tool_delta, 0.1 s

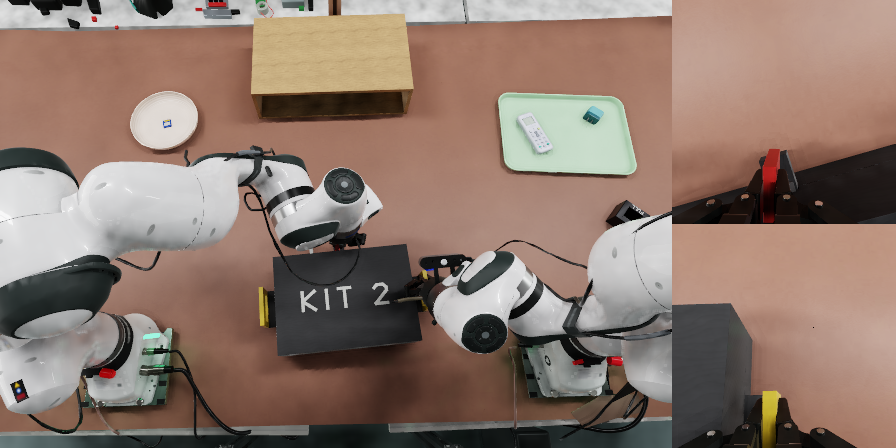R 211 967 191, -5 90 43, 99 0 11, 12. L 2 971 286, -2 100 1, 98 2 -21, 11. Camera 1048, 0 94 33, 100 0 0

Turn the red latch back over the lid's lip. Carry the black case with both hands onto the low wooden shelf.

R500500500500500500489 L503498499498498462489
